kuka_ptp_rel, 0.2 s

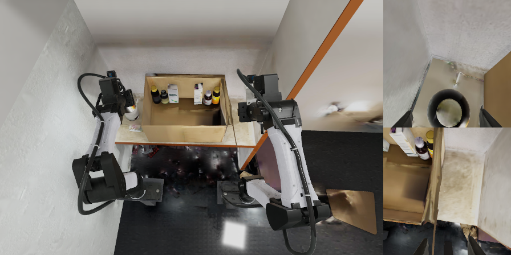R joints 9 63 78 -72 0 0, 247 -188 643, 55 9 -83, 16 -99 0, 36. L joints 12 72 51 -19 -2 -2, 363 316 551, 74 20 -64, 26 -96 0, 63. Camera -154 -14 1269, 46 3 -89, 4 -100 -1

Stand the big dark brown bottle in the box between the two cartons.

R: GRIP(34.8)
L: PTP_REL {A1 -0.11, A2 0.52, A3 -0.47, A4 1.00, A5 -0.09, A6 -0.08}
L: GRIP(62.5)
